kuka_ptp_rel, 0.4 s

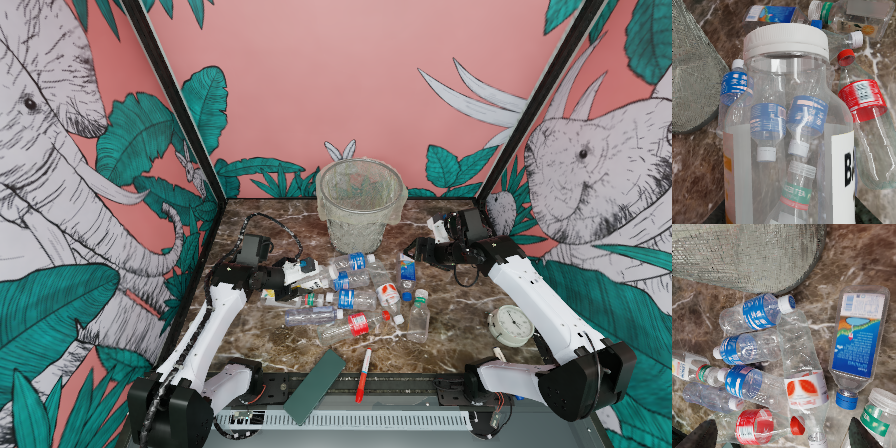R joints 17 73 69 -50 -19 28, 300 -160 222, 44 46 -77, 3 -86 -50, 74. L joints -14 62 53 -50 40 62, 233 155 197, 29 -70 -66, -96 -20 -20, 56. Camera -134 71 877, 65 0 -76, 0 -100 0

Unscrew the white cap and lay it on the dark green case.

R: PTP_REL {A1 5.29, A2 2.67, A3 4.47, A4 -1.45, A5 -7.22, A6 7.55}
R: GRIP(72.4)
L: PTP_REL {A1 -0.37, A2 -0.18, A3 -0.06, A4 0.26, A5 -0.57, A6 -0.61}
L: GRIP(15.6)
